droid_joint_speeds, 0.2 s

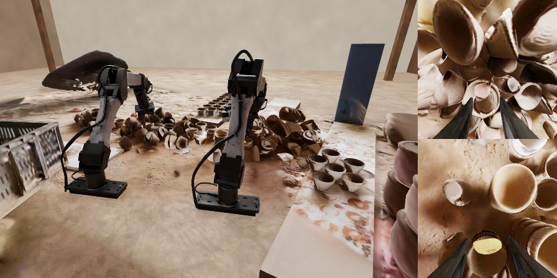R joints -10 116 92 -66 -22 -101, 389 -237 89, 7 38 -92, 100 0 7, 63. L joints 6 137 126 -59 3 -20, 544 276 90, 34 -1 -94, 39 -91 15, 41. Camera -603 -283 489, 91 17 -39, 18 -98 0

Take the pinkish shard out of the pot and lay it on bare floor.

[0.00, 0.00, 0.00, 0.00, 0.00, 0.00, 0.33, 0.02, 0.00, -0.01, 0.00, 0.02, 0.02, 0.57]
